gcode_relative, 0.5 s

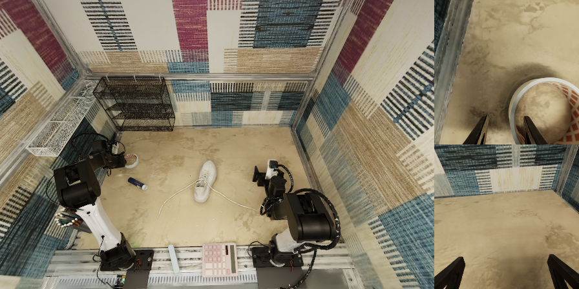R 364 -309 99, 97 -3 -25, -4 -100 -5, 93. L 470 473 25, 53 7 -85, 15 -99 1, 41. Camera -113 -64 884, 63 -1 -78, -2 -100 -1

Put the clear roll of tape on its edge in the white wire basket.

T2 G91 G1 X6.8 Y2.2 Z-8.9 A0.0 B0.0 C0.0 S40.1
